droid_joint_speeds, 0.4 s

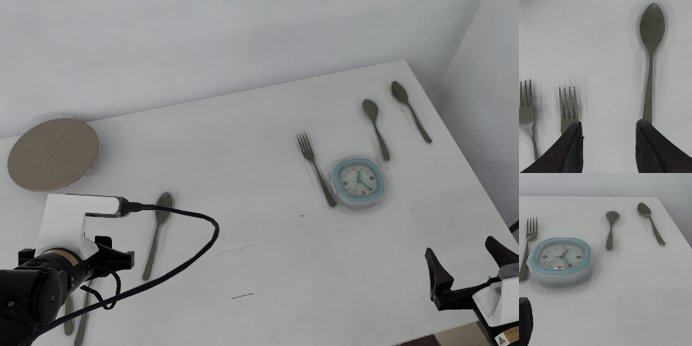R joints -2 0 2 -6 17 4, 178 -310 143, 96 -8 -27, -7 -100 4, 89. L joints -16 72 -46 0 32 -1, 314 217 157, 56 -11 -82, -26 -96 -5, 28. Camera 13 44 770, 51 -13 -85, -25 -97 0

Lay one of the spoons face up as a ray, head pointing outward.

[0.00, 0.00, 0.00, 0.00, 0.00, 0.00, 0.00, -0.10, 0.66, -0.45, -0.07, 0.18, 0.07, 0.69]
